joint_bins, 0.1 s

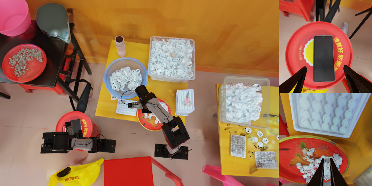R joints 36 101 65 -51 3 -62, 265 -50 43, 8 0 -100, 99 13 8, 16. L joints 96 106 20 1 31 78, 67 427 -87, 50 13 -85, 28 -96 2, 91. Camera -16 -22 1238, 30 2 -96, 9 -100 1

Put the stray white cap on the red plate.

128 128 128 129 128 127 79 128 128 128 128 128 128 255
